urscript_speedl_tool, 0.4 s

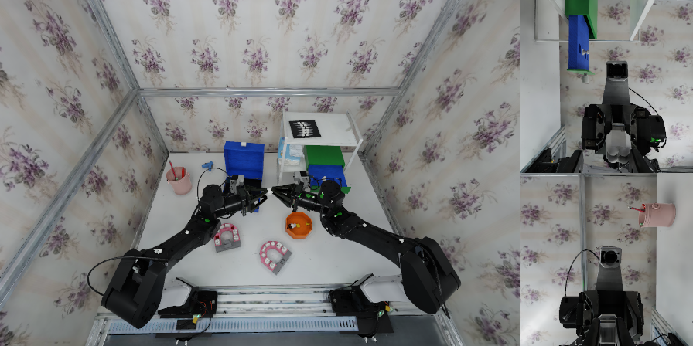R 64 611 421, -93 4 37, 3 100 -2, 13. L 22 620 410, 93 3 37, 2 -100 3, 35. Camera 882, 1 77 63, 100 -1 0

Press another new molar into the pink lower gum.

speedl(in_tool([0.003, -0.001, -0.001, 0.00, 0.01, 0.00]), a=5) # right
rq_move(235) # right
speedl(in_tool([0.000, 0.000, 0.006, 0.01, 0.02, 0.01]), a=5) # left
rq_move(156) # left
